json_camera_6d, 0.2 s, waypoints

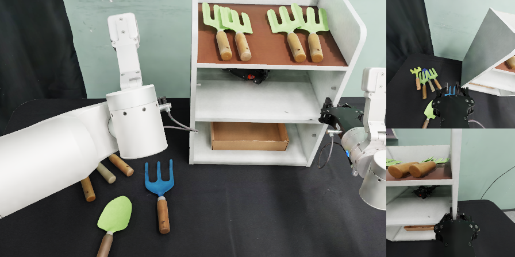R 310 -56 761, 0 -56 83, 100 2 1, 11. L -97 -45 667, -11 -16 98, 97 -22 8, 29. Camera 719, 3 -69 -72
{"right": {"position": [0.310, -0.056, 0.761], "rotation": [0.024, -0.829, -0.559, 1.000, 0.021, 0.012], "gripper": 0.011}, "left": {"position": [-0.097, -0.045, 0.667], "rotation": [-0.204, -0.962, -0.180, 0.972, -0.220, 0.078], "gripper": 0.029}}

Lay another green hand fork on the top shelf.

{"right": {"position": [0.310, -0.056, 0.761], "rotation": [0.025, -0.828, -0.560, 1.000, 0.022, 0.013], "gripper": 0.000}, "left": {"position": [-0.119, -0.028, 0.679], "rotation": [-0.214, -0.961, -0.174, 0.966, -0.235, 0.108], "gripper": 0.029}}
